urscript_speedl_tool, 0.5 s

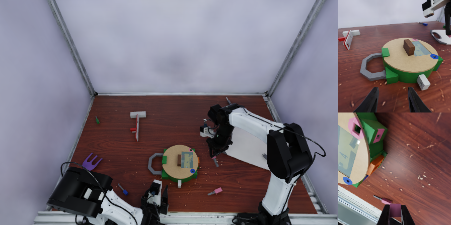R 186 769 415, -19 96 -21, 84 27 47, 13. L -47 783 277, 27 24 93, 96 -1 -27, 43. Camera 862, -1 75 66, 100 2 0

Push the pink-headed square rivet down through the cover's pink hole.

speedl(in_tool([0.056, -0.040, -0.029, 0.20, 0.46, -0.50]), a=5) # right
rq_move(255) # right
speedl(in_tool([0.000, 0.000, 0.000, 0.00, 0.00, 0.00]), a=5) # left
rq_move(140) # left
